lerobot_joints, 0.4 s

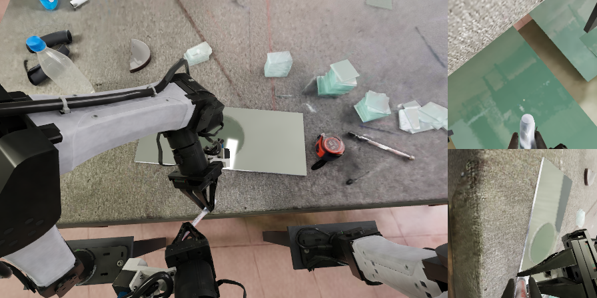R joints 100 102 73 -58 47 -1, 58 49 137, 70 19 -69, 69 9 72, 10. L joints -47 118 82 -83 46 -5, 107 12 104, -75 -25 -61, -21 -79 58, 12. Camera 57 -6 571, 35 -5 -93, -6 -100 3
{"right_j1.pos": 100.4, "right_j2.pos": 102.0, "right_j3.pos": 73.3, "right_j4.pos": -57.5, "right_j5.pos": 46.6, "right_j6.pos": -0.9, "right_grip.pos": 11, "left_j1.pos": -46.5, "left_j2.pos": 118.2, "left_j3.pos": 81.9, "left_j4.pos": -83.3, "left_j5.pos": 46.3, "left_j6.pos": -4.8, "left_grip.pos": 13}

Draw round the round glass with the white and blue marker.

{"right_j1.pos": 103.2, "right_j2.pos": 102.3, "right_j3.pos": 81.2, "right_j4.pos": -59.7, "right_j5.pos": 45.8, "right_j6.pos": 0.1, "right_grip.pos": 0, "left_j1.pos": -44.9, "left_j2.pos": 121.2, "left_j3.pos": 86.1, "left_j4.pos": -81.7, "left_j5.pos": 44.3, "left_j6.pos": -4.4, "left_grip.pos": 0}
